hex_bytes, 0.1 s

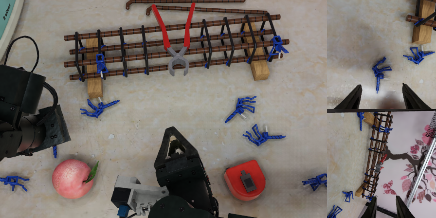R 13 551 230, -20 24 95, -27 -95 18, 31. L -232 644 294, -1 89 45, 96 -12 25, 65. Camera 710, -1 88 47, 100 1 0

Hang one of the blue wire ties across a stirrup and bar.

81F8107F18068067B6AF0800800800800800800516
